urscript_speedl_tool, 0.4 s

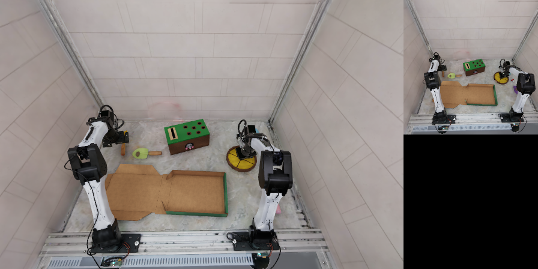R 243 854 547, -7 97 22, -97 -1 -25, 27. L -486 821 616, -8 97 23, -96 -1 -27, 92. Camera 893, 1 77 64, 100 -1 0

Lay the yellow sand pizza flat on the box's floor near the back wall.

speedl(in_tool([-0.011, 0.073, -0.117, -0.02, 0.01, -0.13]), a=5) # right
rq_move(255) # right
speedl(in_tool([0.000, 0.000, 0.000, 0.00, 0.00, 0.00]), a=5) # left
rq_move(1) # left
